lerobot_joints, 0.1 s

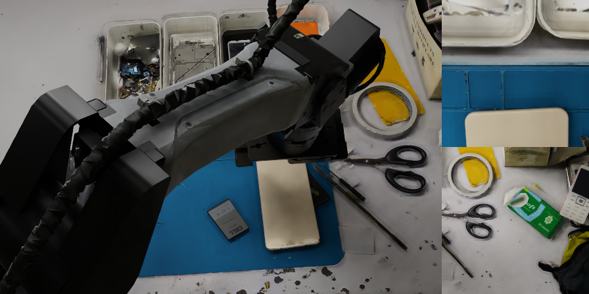R joints -14 76 99 -84 -7 -12, 272 -277 322, 48 0 -87, 0 -100 0, 93. L joints -43 120 92 -54 -10 -46, 339 -43 61, 24 3 -97, 7 -100 -1, 85. Camera -4 5 704, 48 4 -88, 1 -100 -4
{"right_j1.pos": -13.6, "right_j2.pos": 76.5, "right_j3.pos": 99.2, "right_j4.pos": -84.4, "right_j5.pos": -6.5, "right_j6.pos": -12.3, "right_grip.pos": 100, "left_j1.pos": -42.7, "left_j2.pos": 119.7, "left_j3.pos": 92.5, "left_j4.pos": -53.6, "left_j5.pos": -10.4, "left_j6.pos": -46.1, "left_grip.pos": 92}

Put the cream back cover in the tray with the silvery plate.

{"right_j1.pos": -13.6, "right_j2.pos": 76.5, "right_j3.pos": 99.2, "right_j4.pos": -84.4, "right_j5.pos": -6.5, "right_j6.pos": -12.3, "right_grip.pos": 100, "left_j1.pos": -44.6, "left_j2.pos": 116.3, "left_j3.pos": 90.9, "left_j4.pos": -58.5, "left_j5.pos": -8.2, "left_j6.pos": -49.9, "left_grip.pos": 92}
